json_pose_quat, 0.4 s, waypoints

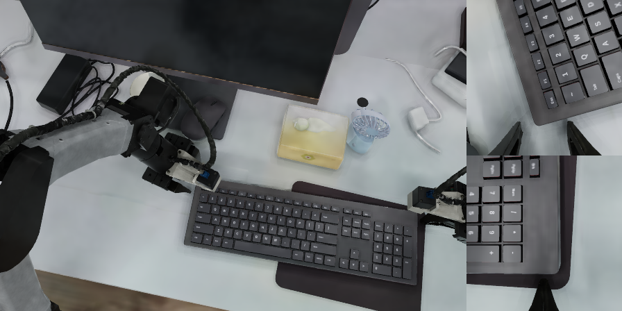R 331 -317 18, -3 46 -89, 100 3 -2, 0. L 328 142 18, 0 -47 -88, -95 28 -15, 49. Camera 58 4 811, 39 8 -92, 20 -98 0
{"right": {"position": [0.331, -0.317, 0.018], "rotation": [0.178, -0.679, -0.694, -0.160], "gripper": 0.000}, "left": {"position": [0.328, 0.142, 0.018], "rotation": [0.139, 0.568, -0.787, 0.196], "gripper": 0.049}}

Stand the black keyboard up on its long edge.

{"right": {"position": [0.330, -0.305, 0.021], "rotation": [0.182, -0.677, -0.692, -0.174]}, "left": {"position": [0.333, 0.129, 0.023], "rotation": [0.143, 0.569, -0.782, 0.208], "gripper": 0.050}}
